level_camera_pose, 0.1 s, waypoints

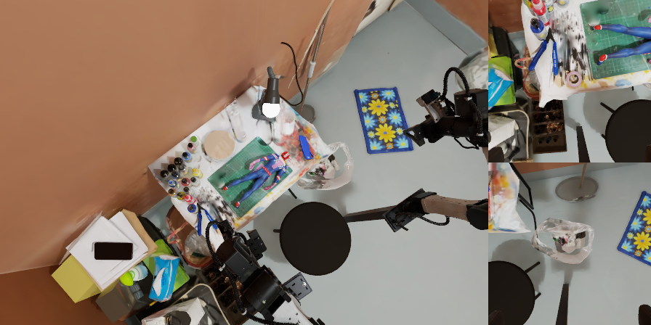R 571 870 346, -26 88 39, 85 1 53, 94. L -28 865 -28, -26 88 40, 86 2 52, 94. Camera 1185, 0 97 24, 100 0 0
R643717336474588539585501553094 L493716243474588540586502552094

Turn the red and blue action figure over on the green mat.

L493716245474588540587504548054
